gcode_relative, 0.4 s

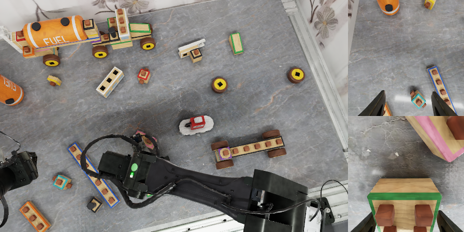R 196 63 26, 0 0 -100, 18 -98 0, 82. L 297 359 156, 50 5 -87, 10 -99 0, 65. Camera 162 7 759, 26 -6 -96, -22 -98 0

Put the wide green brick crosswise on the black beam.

T1 G91 G1 X-0.2 Y0.5 Z0.1 A0.0 B0.0 C0.0 S83.2
T2 G91 G1 X0.0 Y0.0 Z0.0 A0.0 B0.0 C0.0 S65.4
